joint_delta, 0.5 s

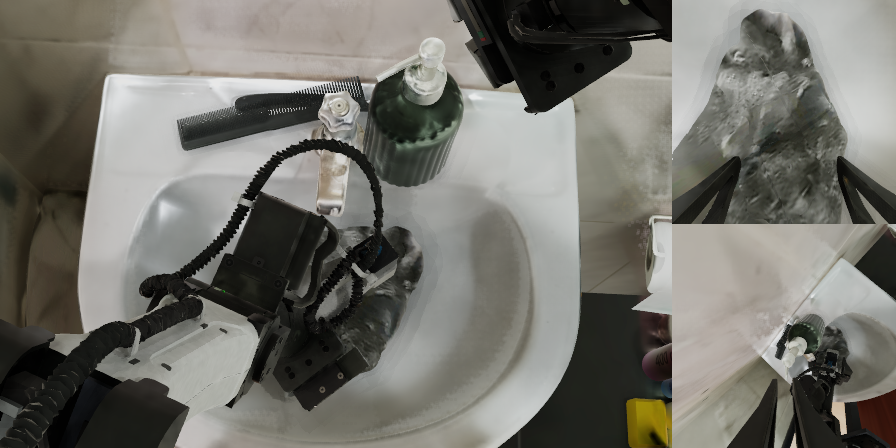R joints 36 110 112 -68 6 103, 379 -62 233, 41 15 -90, -84 -33 -44, 16. L joints -36 120 50 -4 12 29, 266 71 -80, 9 -33 -94, -92 -38 5, 94. Camera 148 77 663, 27 -6 -96, -21 -98 0

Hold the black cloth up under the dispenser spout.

R500500500500500500499 L496509509523484485441
